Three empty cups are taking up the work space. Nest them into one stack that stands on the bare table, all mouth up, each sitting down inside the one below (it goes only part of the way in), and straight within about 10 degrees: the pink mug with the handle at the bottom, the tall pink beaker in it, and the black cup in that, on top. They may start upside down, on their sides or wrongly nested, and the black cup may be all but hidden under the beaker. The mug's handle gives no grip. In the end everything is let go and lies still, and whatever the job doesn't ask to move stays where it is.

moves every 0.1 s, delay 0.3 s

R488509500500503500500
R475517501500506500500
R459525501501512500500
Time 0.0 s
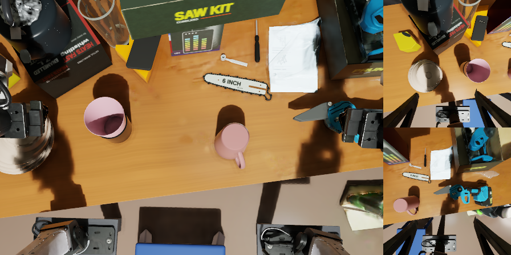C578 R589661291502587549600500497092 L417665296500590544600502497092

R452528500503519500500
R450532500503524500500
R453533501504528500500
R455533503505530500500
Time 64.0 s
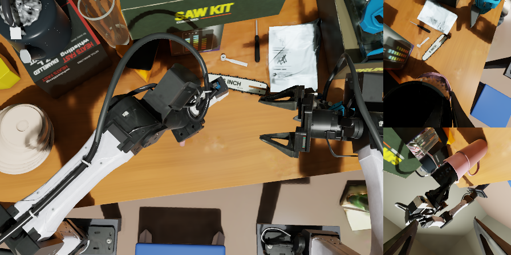C578 R539668291407533517515575436091 L508684299545585527548502412011

L494532495493500507490
L494533495493500507490
L494534495493499507490
L494535495493500507490
L494535495493500507490
L494535495493500507490
L494536495493499507490
L494536495493500507490
L500500500500500500490
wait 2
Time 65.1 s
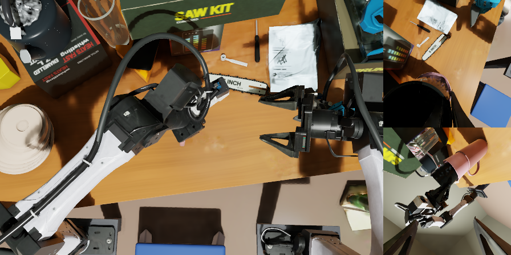C578 R539668291407533517515575436091 L508684299545585527548503412011

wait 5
L499499500
L498497499499500501490
L496495498498500502490
L495493497497500502490
L494491496497500503490
L493490495496500503490
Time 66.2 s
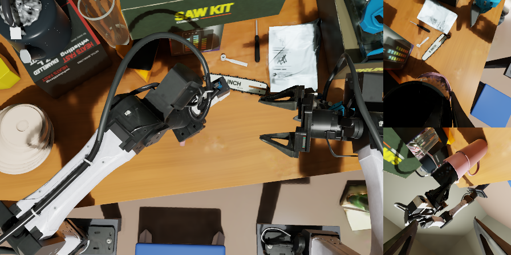C578 R539668291407533517515575436091 L508684299544586526548502412011

L495491497
L497491499
L498491500
L498491500
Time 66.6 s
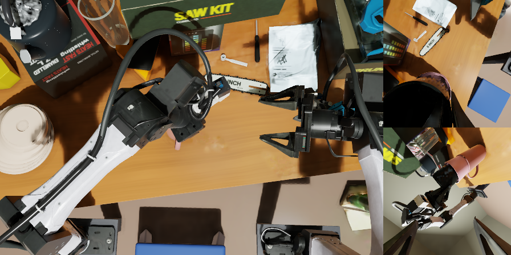C578 R539668291407533517515575436091 L507684298539589521547500412011

L498491500
L498491500
L498491500
L499491500
L500491500
L500492500502501498490
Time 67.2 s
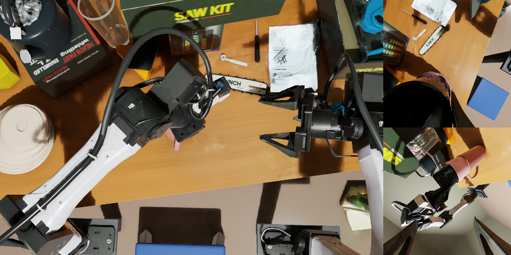C578 R539668291407533517515575436091 L507684297539590520547499412011

L500492501502500498490
L500492502503500498490
L500492502503500498490
L500493502503500498490
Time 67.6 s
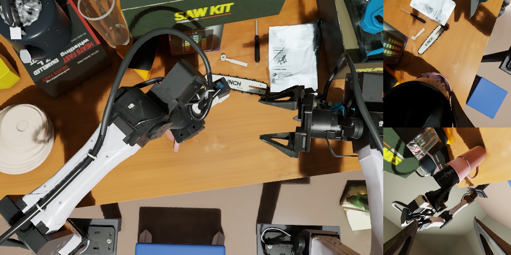C578 R539668291407533517515575436091 L506684297539590519547498412011

L499493502
L498494501
L498496500
L498499500
L499502501
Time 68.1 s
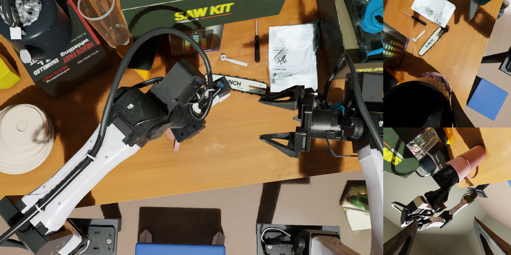C578 R539668291407533517515575436091 L507683297540589520547499412011

L499503501
L499503500
L499503500
L499503501
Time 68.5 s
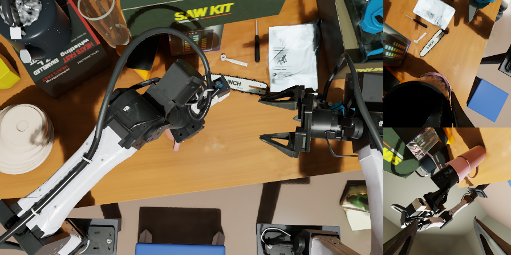C578 R539668291407533517515575436091 L507681297541589521547500412011

L499503501
L499503500
L496503498
L492503496
L489502494
L488499494
L490497494
L491498494501501499490
L493499494
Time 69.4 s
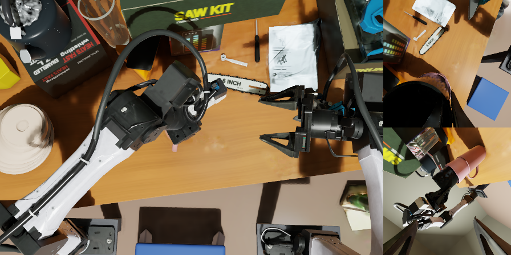C578 R539668291407533517515575436091 L505682296540589521547500412011

L494498494500506499490
L496497495500510499490
L496497494500514500490
L496497492499517500490
